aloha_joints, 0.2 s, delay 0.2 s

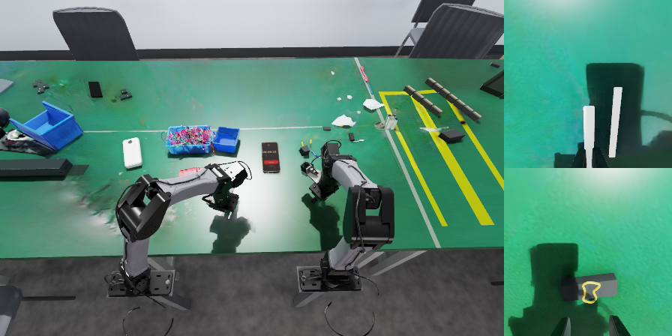R joints -2 93 58 -50 1 -40, 291 -319 52, 8 -1 -100, 61 -79 5, 32. L joints -47 114 79 -53 1 -27, 251 42 27, 1 -2 -100, -34 -94 1, 6. Camera -164 -46 989, 52 -2 -85, -3 -100 0
[-0.822, 1.989, 1.373, -0.921, 0.012, -0.479, 0.07, -0.036, 1.626, 1.016, -0.865, 0.015, -0.694, 0.34]

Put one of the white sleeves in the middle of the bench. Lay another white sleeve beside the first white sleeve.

[-0.832, 2.026, 1.406, -0.919, 0.004, -0.498, 0.03, -0.036, 1.626, 1.016, -0.865, 0.012, -0.694, 0.36]
